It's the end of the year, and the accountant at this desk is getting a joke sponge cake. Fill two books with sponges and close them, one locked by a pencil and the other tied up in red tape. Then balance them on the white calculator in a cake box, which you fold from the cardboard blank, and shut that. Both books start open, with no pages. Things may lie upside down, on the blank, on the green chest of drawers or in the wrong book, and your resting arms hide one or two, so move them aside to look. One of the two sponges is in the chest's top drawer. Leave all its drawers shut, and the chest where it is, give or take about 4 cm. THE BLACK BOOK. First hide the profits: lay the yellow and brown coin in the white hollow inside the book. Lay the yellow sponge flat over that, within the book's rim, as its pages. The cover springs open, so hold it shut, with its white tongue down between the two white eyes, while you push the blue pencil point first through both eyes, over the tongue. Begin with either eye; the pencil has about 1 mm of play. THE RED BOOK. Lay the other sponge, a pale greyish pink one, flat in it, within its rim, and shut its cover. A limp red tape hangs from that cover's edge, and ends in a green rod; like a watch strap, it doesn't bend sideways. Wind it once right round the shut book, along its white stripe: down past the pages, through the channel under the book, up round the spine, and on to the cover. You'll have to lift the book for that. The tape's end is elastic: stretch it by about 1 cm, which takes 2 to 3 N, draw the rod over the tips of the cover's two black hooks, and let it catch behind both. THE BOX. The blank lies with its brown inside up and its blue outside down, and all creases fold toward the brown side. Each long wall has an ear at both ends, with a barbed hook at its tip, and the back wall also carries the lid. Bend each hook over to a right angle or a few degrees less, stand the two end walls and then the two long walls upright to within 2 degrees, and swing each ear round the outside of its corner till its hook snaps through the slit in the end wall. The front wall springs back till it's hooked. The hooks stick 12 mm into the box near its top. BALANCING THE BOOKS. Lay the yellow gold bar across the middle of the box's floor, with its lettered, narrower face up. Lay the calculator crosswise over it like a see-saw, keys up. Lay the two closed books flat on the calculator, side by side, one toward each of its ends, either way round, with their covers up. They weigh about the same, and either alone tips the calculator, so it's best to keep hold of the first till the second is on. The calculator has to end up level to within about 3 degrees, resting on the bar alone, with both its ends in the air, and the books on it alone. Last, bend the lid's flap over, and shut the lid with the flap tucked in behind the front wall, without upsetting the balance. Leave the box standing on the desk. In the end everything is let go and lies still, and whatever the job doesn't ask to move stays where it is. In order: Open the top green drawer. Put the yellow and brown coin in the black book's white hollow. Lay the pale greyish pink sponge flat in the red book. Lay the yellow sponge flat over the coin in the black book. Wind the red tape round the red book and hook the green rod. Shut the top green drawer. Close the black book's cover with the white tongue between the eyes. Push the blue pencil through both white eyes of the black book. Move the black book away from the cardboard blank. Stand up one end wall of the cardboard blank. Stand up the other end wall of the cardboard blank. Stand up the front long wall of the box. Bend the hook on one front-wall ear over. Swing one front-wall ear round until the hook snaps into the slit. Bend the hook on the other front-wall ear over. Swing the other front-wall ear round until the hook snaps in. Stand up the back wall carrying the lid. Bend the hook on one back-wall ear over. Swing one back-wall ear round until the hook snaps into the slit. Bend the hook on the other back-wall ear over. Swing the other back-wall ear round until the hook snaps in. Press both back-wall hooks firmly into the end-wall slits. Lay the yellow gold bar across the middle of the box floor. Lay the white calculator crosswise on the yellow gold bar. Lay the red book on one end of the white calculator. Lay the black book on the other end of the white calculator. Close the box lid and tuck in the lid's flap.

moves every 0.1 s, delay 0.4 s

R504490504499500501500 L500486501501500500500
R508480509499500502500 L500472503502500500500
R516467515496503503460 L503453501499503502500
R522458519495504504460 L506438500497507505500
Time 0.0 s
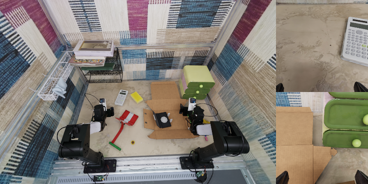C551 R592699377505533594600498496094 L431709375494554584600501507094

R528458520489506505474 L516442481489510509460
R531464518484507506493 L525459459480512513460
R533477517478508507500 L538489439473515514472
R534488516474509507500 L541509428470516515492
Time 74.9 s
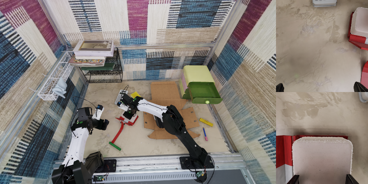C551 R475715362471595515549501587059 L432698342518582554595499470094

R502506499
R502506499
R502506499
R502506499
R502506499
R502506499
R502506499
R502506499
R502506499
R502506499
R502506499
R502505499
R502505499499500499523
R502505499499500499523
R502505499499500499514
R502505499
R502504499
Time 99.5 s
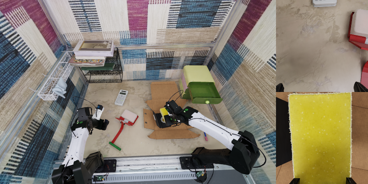C551 R551697342493594534598500520054 L432698342518582554595499470094

R501500504
R502501503
R502501503
R502501503
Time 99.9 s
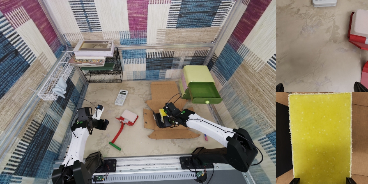C551 R550702343492593537598502517054 L432698342518582554595499470094

R502501503
R502501503
R502501503
R502501502
R501500502
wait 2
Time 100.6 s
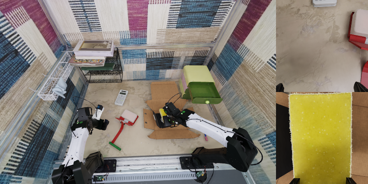C551 R549702344492593537599502517054 L432698342518582554595499470094

hold
R496511499498499500500
R492520497496498500500
R492520497496497500500
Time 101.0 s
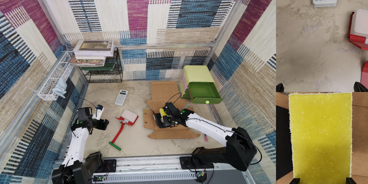C551 R550702344493593537599501515054 L432698342518582554595499470094

R494522496498498501500
R497522495
R499520495
R499519496
R498517497
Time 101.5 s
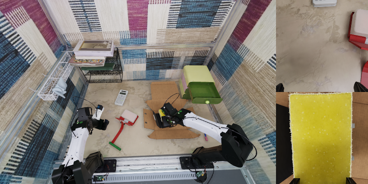C551 R549706345495594535599500516054 L432698342518582554595499470094

R499517496
R500517496498498501500
R500513496498498501500
R500510496
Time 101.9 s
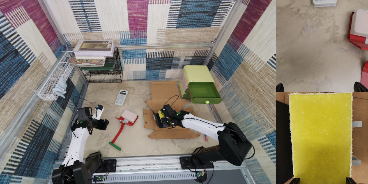C551 R548710344494593535599500516054 L432698342518582554595499470094

R501508495
R502505496499499501500
R502499498500499501500
R501497500
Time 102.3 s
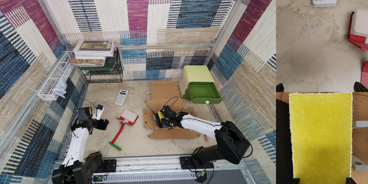C551 R548713344494593535599500516054 L432698342518582554595499470094

R501498499
R501498499
R501498499
R501498499
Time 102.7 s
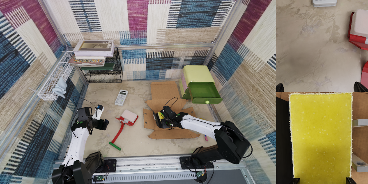C551 R548714344494594535599501516054 L432698342518582554595499470094

R501498499
R500498499
R500498499
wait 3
R501501499
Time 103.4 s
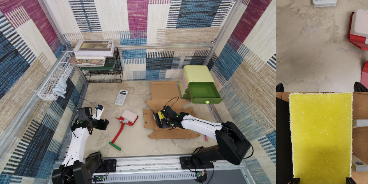C551 R548713344493593535599501517054 L432698342518582554595499470094

R502502500
R503504500
R503505501
R502509500
R501511499499499499500
R500510499
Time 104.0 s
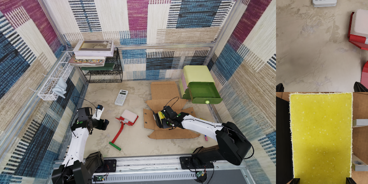C551 R549713344492593535598501517054 L432698342518582554595499470094

R500510500
R500513499
R501513498
R500510499
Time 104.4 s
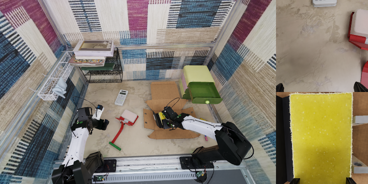C551 R550715344492593535598501518054 L432698342518582554595499470094

R500507500
R499502501
R499499501500501500500
hold
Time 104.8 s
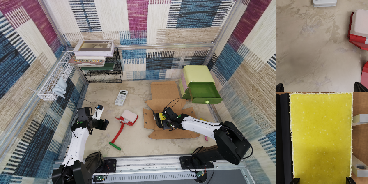C551 R550717344492593535598501518054 L432698342518582554595499470094

hold
hold
hold
hold
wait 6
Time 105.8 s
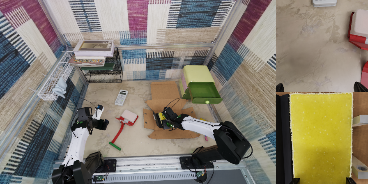C551 R550717344492593536598502518054 L432698342518582554595499470094

hold
hold
R500501500499500499514
R500501501500500499511
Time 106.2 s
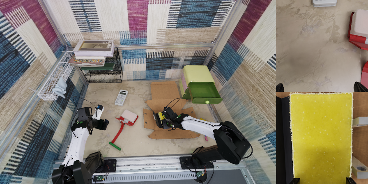C551 R549716344492593536598502517054 L432698342518582554595499470094

R500500501500500499506
hold
hold
hold
R501497500500500500505
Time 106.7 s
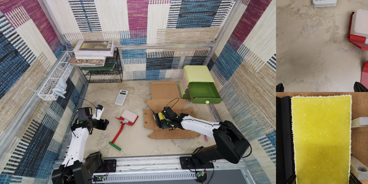C551 R549717344492593535599502517065 L432698342518582554595499470094

R500494500500500500505
R500494500
R499495500
R500499499
R500501499
R500501500501500500506
